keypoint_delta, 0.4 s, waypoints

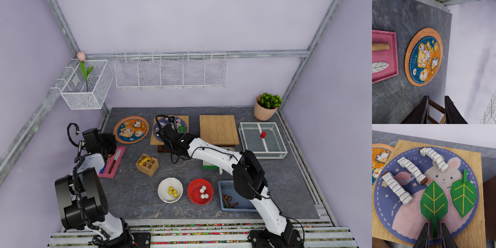R -68 743 536, -13 66 74, 98 -2 19, 16. L -372 746 540, -1 55 84, -2 -84 55, 22. Camera 887, -1 77 64, 100 1 0

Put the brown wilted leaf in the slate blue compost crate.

R501486497505500501496500499 L500500500500496502500504497
